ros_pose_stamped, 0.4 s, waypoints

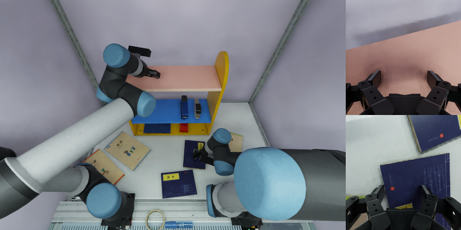R 251 -128 23, 4 21 -98, 27 94 21, 62. L 519 153 432, 65 -23 -73, -34 -94 0, 78. Camera -133 32 898, 64 1 -77, 0 -100 -1
right_pose: {position: {x: 0.2506, y: -0.1280, z: 0.0234}, orientation: {x: 0.138, y: 0.985, z: 0.105, w: 0.003}}
right_gripper: {position: 0.0621}
left_pose: {position: {x: 0.5189, y: 0.1527, z: 0.4324}, orientation: {x: 0.915, y: -0.158, z: 0.365, w: 0.064}}
left_gripper: {position: 0.0782}

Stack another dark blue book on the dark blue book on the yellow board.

right_pose: {position: {x: 0.2543, y: -0.0947, z: 0.0241}, orientation: {x: 0.222, y: 0.969, z: 0.104, w: 0.011}}
right_gripper: {position: 0.0622}
left_pose: {position: {x: 0.5171, y: 0.1524, z: 0.4224}, orientation: {x: 0.919, y: -0.161, z: 0.355, w: 0.061}}
left_gripper: {position: 0.0783}
